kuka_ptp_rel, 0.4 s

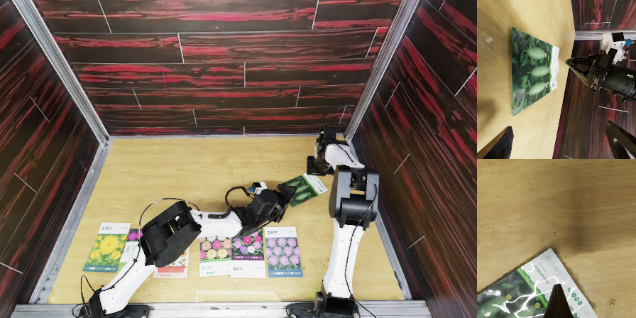R joints -9 128 99 -43 0 0, 496 -374 44, 31 -5 -95, -14 -99 0, 0. L joints -59 139 92 25 -9 -94, 361 -241 76, 60 -71 -37, 25 -28 93, 94. Camera -115 -64 883, 63 0 -77, -1 -100 -1

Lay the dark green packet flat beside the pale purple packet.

R: PTP_REL {A1 0.00, A2 1.31, A3 -4.43, A4 5.84, A5 0.05, A6 0.21}
R: GRIP(0.2)
L: PTP_REL {A1 -0.23, A2 3.45, A3 1.16, A4 2.18, A5 -0.05, A6 -0.03}
L: GRIP(95.2)
